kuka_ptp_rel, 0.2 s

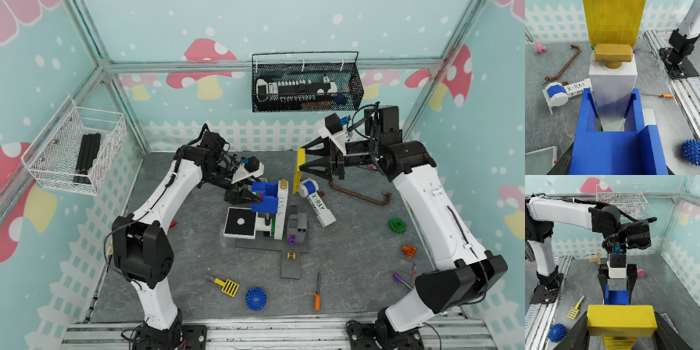R joints 15 92 105 -49 -64 -33, 319 -60 418, 11 96 -25, 99 -11 1, 55. L joints -17 105 101 -67 58 70, 333 54 260, -8 -86 -50, -99 10 -1, 56. Camera -121 48 892, 63 -1 -77, -1 -100 0

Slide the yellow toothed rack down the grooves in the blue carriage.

R: GRIP(13.2)
L: PTP_REL {A1 -0.13, A2 -0.12, A3 -0.17, A4 0.26, A5 -0.03, A6 -0.20}
L: GRIP(15.6)
